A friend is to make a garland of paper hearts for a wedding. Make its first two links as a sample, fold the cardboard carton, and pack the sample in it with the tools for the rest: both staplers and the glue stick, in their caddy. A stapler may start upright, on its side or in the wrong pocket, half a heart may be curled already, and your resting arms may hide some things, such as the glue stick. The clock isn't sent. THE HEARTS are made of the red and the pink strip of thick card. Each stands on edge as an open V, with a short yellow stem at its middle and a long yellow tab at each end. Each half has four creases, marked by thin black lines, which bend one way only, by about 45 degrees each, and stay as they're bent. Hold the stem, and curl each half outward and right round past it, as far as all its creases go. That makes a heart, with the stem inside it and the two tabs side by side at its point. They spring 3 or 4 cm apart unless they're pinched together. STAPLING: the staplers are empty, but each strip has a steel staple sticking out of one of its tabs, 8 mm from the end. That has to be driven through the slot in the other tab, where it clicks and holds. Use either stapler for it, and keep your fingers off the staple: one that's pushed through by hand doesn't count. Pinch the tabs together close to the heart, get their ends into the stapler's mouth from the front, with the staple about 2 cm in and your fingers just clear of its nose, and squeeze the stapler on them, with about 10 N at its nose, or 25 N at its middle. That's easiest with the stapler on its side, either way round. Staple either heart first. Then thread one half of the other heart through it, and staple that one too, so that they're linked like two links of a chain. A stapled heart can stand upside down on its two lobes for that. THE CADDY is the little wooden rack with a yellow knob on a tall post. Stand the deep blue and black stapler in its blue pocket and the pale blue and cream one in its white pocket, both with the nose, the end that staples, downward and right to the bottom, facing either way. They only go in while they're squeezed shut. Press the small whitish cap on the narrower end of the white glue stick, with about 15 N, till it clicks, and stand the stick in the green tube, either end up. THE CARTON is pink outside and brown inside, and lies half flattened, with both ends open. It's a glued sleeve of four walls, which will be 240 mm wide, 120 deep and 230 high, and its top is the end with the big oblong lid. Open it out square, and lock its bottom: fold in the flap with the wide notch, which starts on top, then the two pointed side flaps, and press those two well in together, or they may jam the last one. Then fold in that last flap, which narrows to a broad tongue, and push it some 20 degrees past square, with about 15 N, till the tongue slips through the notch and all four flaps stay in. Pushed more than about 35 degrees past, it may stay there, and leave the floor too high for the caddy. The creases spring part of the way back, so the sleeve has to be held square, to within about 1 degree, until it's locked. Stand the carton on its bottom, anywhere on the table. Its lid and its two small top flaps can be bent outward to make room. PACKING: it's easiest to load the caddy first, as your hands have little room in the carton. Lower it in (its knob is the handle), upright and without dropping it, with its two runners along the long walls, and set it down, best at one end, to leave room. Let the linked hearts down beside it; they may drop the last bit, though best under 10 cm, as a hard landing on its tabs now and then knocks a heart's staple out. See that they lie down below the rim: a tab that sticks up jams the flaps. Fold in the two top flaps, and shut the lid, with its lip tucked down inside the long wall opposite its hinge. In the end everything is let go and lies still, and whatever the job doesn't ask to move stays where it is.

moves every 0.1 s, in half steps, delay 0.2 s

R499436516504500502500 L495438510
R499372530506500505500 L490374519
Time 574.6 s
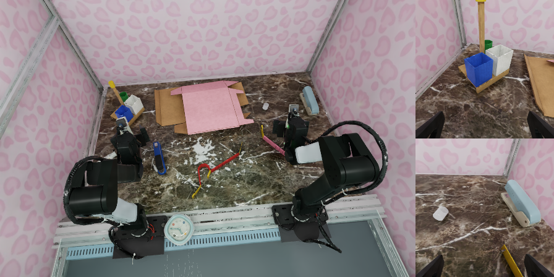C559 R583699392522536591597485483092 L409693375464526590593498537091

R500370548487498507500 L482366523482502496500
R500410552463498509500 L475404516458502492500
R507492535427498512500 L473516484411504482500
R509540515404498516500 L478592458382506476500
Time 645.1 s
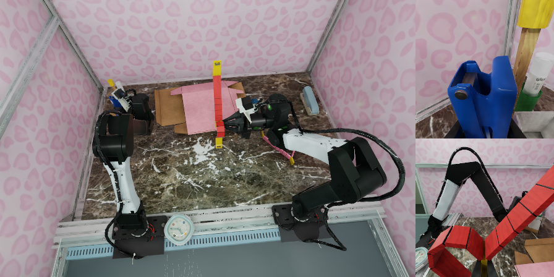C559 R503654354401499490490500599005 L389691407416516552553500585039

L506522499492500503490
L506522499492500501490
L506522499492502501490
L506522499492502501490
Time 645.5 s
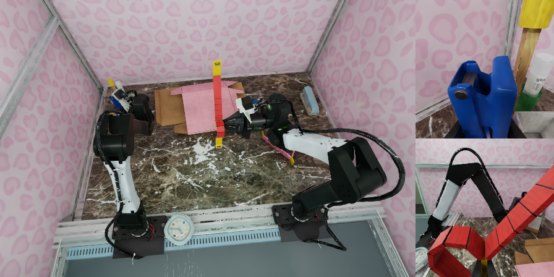C559 R503654354401499490490500599005 L389691407416515552552499585039

L506522499492502501490
L506522499492502501490
L506522499492502501490
L506522499490502501490
L506522499490502501490
L506522499490502501490
L506522499490502501490
L505476508500502500490
L505432516510502499490
L503468508502502498518
L504504500494502497518
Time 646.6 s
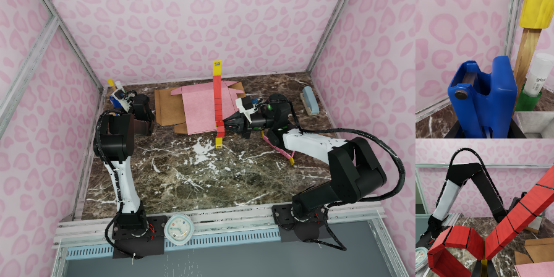C559 R503654354401499490490500599005 L389691407416515552552499585039

L504502498496502498516
L504502498
L535472467500502498500
L566440435506502499500
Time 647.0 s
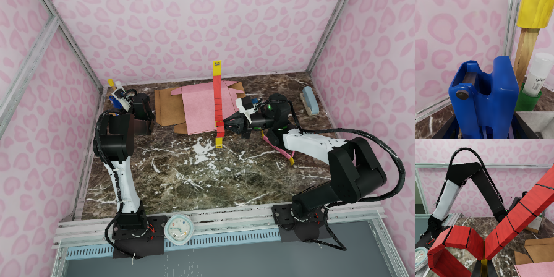C559 R503654354401499490490500599005 L389691407416516552552500585056

L584424407506502499500
L583412399510502497500
L569422402505510492500
L562440405497522490500
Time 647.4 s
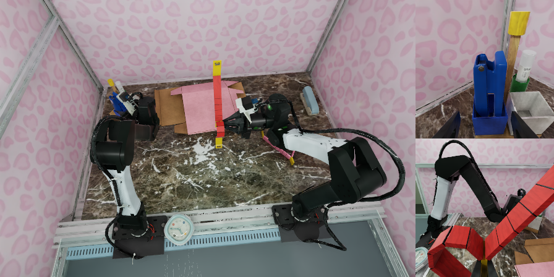C559 R503654354401499490490500599005 L400685398418516555556498583056

L568442428493542487488
L579440449493562483488
L593442468492582481484
L604448477489594483491
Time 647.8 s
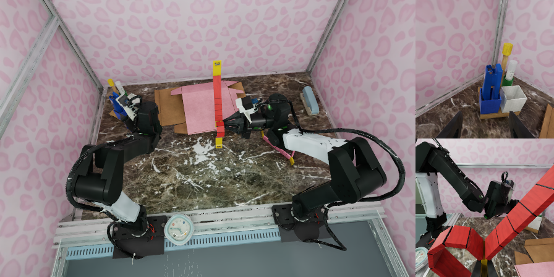C559 R503654354401499490490499599005 L410671384427516567566490575047

L616436484493602489487
L619424488497608494491
L622426484498610500486
L624424481502610502491
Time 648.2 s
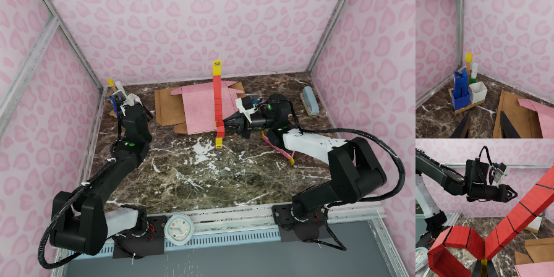C559 R503654354401499490490499599005 L423655380463517591589480540030

L632434481504612502487
L634448483502614502491
L633442475508614505491
L631428467516616503500
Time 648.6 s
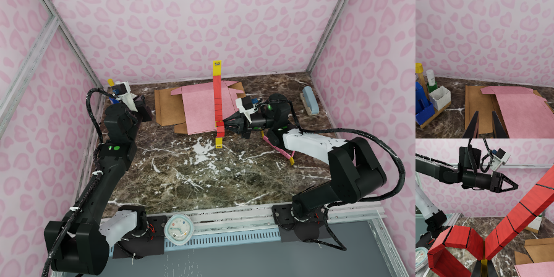C559 R503654354401499490490499599005 L437645378509515598597478494012

L630416455524614502495
L625406449528614502500
L619402444532612503500
L611396443538610503500
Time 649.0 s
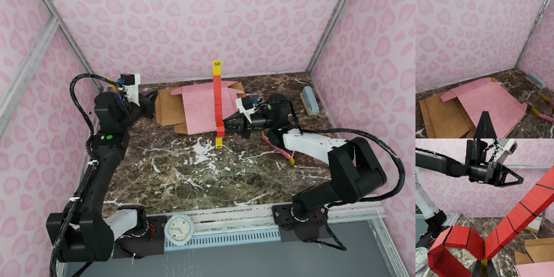C559 R503654354401499490490499599005 L453637378556512582582479447000

L607402441538604503500
L606410439538598501500
L615424442534586501500
L617436448530574501500
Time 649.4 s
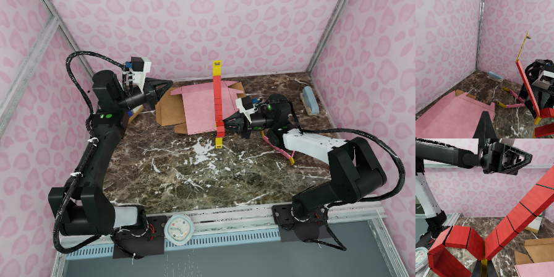C559 R503654354401499490490499599005 L468624375589502546546488412000

L600456462520550500500
L580472475514528501500
L545498486504512500500
L521516494496506502500
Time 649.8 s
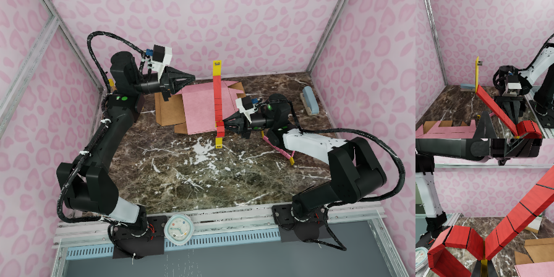C559 R503654354401499490490499599005 L487616370599498513513500401000

L506518501494502501500
L504518502494500501500
L504514502
L502512502
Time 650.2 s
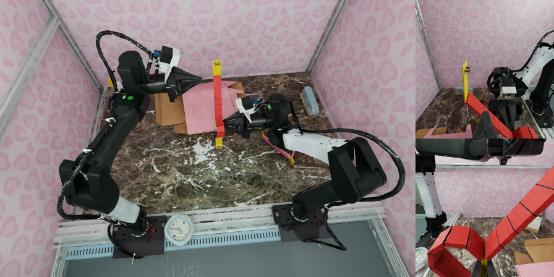C559 R503654354401499490490499599005 L490616368600498509509501400000

L502510502
L502510502
L502510502
L502510502
L504510500
L502510502
L502508500
L502506500
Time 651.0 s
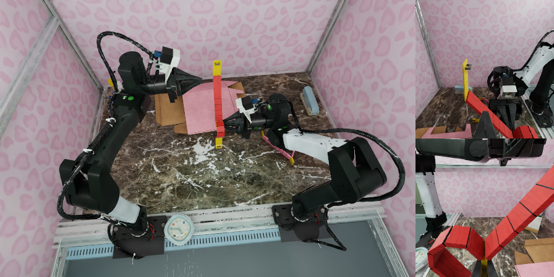C559 R503654354401499490490499599005 L490617368600498509509500400000

L502504500
L502504500
L502504500
L502504500
L502504500
L502504500
L502504500
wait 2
L528488500502502500500
L554472501508502499500
L548468502508500499500
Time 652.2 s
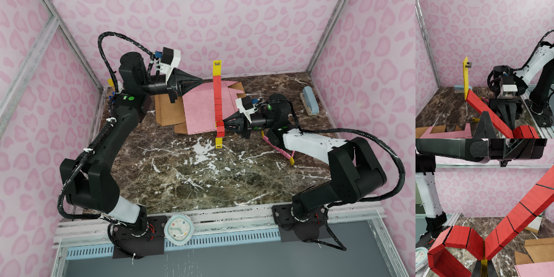C559 R503654354401499490490499599005 L491618368600499509509499400000

L550466504510498497500
L553472509508496497500
L543494534506496499500
L523514556506496499500
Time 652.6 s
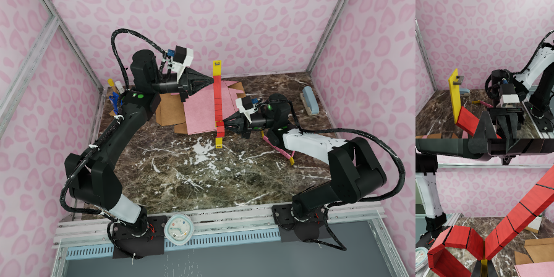C559 R503654354401499490490499599005 L500617368600499507507500400000

L498526572506494499500
L488534565508496497500
L487532553510498497500
L488530541510500497500
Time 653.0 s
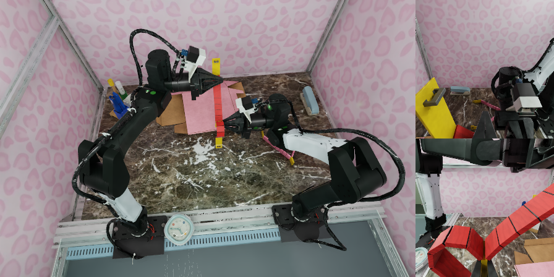C559 R503654354400499490490499600005 L506624376600501507507496400000

L491538537508500497500
L489554533508502497500
L489566529508502497500
L490568525508504497500
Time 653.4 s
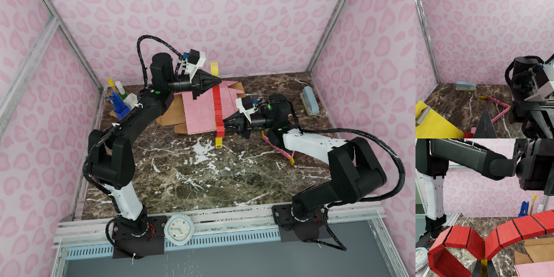C559 R503654354400499490490499600005 L505633384600501509509495401000

L491566513510504497500
L492562501512504495500
L493560493512502495500
L492560481514502495500
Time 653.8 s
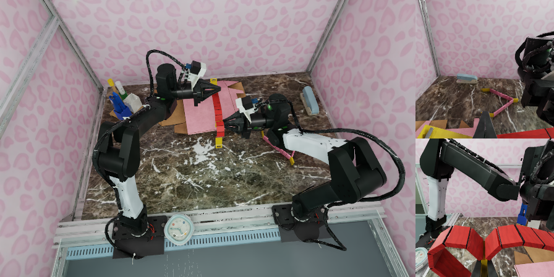C559 R503654354400499490490499600005 L505648388600502509509493401000

L493558469512502495500
L493552465514502495500
L496530449517502493500
L500510434521502494500
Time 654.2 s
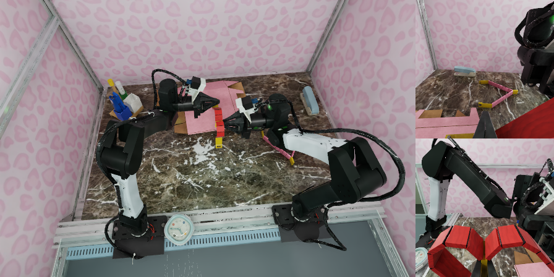C559 R503654354400499490490499600005 L504662384600502509509493401000

L502494428521502492500
L505468420523500492500
L505452418525500490500
L505454418523500492500
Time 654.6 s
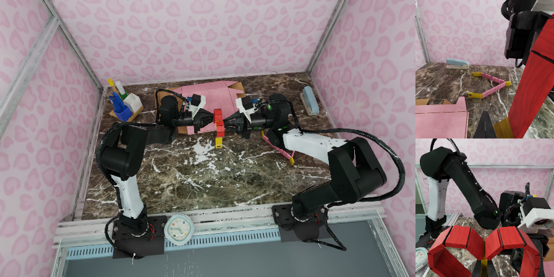C559 R503654354400499490490500600005 L504672374600502508508492401000

L504454428519500492500
L503454438517498493500
L478466478514500495500
L455476512512502495500
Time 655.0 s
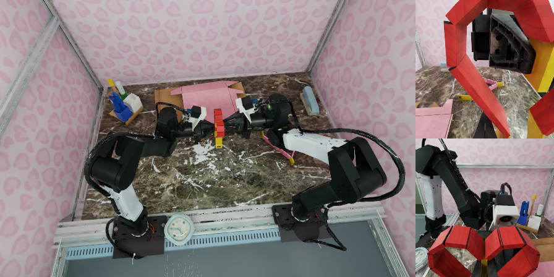C559 R503654353401499490490499599005 L505670362600501509509496400000

R500504504 L452480524510502495500
R500504504 L446480499512504495540
R500504502 L452478472512506495540
R500504502 L454478454514508495540
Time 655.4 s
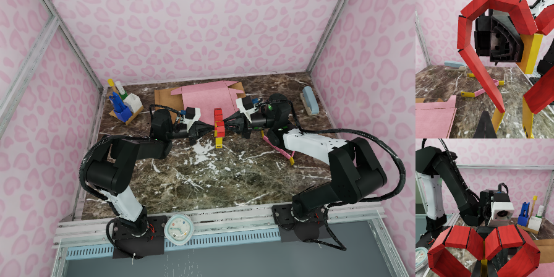C559 R503653353401499490490499599005 L499670362599501512512497401007

L467470461514508495523
L481470464516506495529
L491478465512506497518
L493486461510504497507
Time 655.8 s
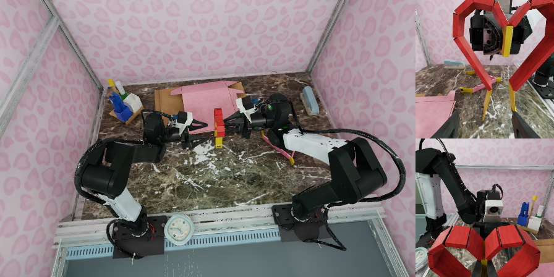C559 R503653353401499490490499599005 L494671358599500510510498401063

L493484467512504497500
L494480477512502495500
L497482488510502497500
L499486494508502497500
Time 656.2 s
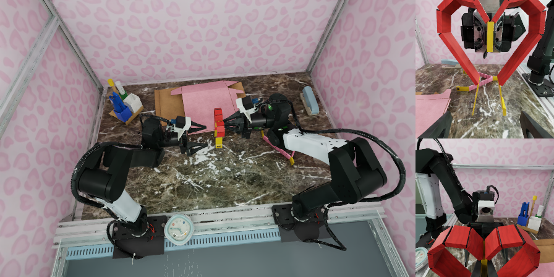C559 R503653353401499490490499599005 L493672354600500510510497401075

L498492498506502499500
L500498498502504498500
L500502498
hold
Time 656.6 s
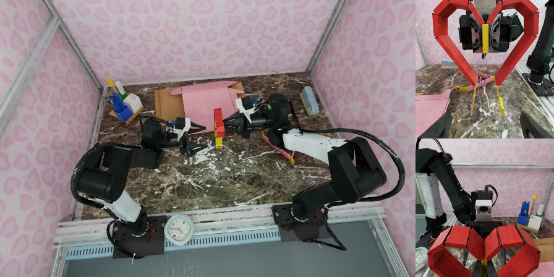C559 R503654354401499490490500599005 L492672353600500510510498401075

L500494496
L498488496504504498500
L498488496
L498490496
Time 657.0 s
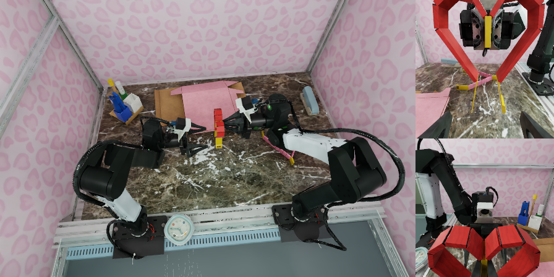C559 R503654354401499490490500599005 L492674354600500510510497401075

L498488496
L498490496
L498488496
L498488496
L498490496
L498490496
L498488496
L498490496
L522476504506502497500
L541464510510502495500
L539462511510502495500
L537468517508498495500
L537478517504496496500
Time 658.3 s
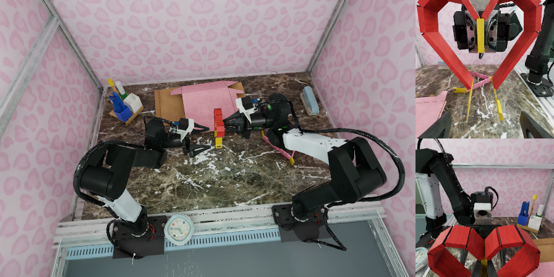C559 R503654354401499490490499599005 L496672353600500507507499400075

L543482514
L541480516
L527480516502496496500
L519484516
